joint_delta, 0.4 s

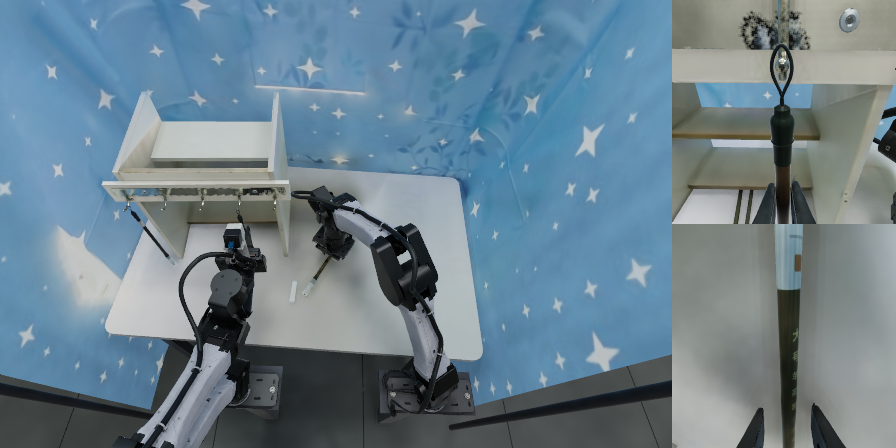R joints 33 129 98 -57 -2 63, 365 17 15, 2 7 -100, -49 -87 -7, 30. L joints -13 39 14 24 -17 0, 300 214 238, 100 7 -1, 7 -100 0, 9. Camera -117 10 947, 53 0 -85, 3 -100 2

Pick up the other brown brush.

R500500499500502500501 L504522506517504501491
